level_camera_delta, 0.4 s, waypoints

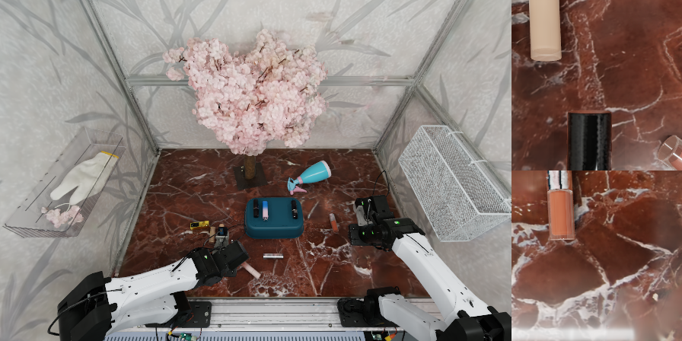R 346 773 337, 1 94 35, 100 0 -1, 38. L -111 829 272, 2 89 45, 100 0 -3, 19. Camera 889, 0 77 63, 100 0 0

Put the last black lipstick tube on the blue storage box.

R500500500500500500501 L594423594501497500495
